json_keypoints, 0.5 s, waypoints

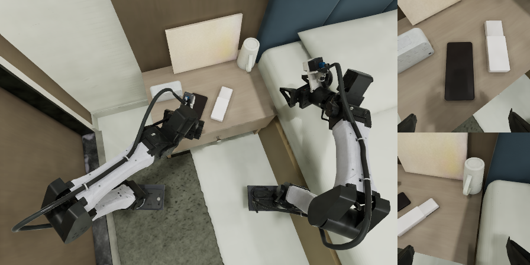R 368 -283 241, 74 43 -51, 50 -87 -1, 91. L 275 79 159, 66 -22 -72, -32 -95 -1, 92. Camera -28 37 881, 33 0 -95, 1 -100 0
{"right": {"points": [279.6, -335.1, 302.3, 340.9, -235.0, 241.6, 396.1, -331.2, 239.9]}, "left": {"points": [195.3, 105.5, 245.5, 256.5, 26.6, 158.6, 292.6, 132.1, 159.8]}}

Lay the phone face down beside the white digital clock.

{"done": true}
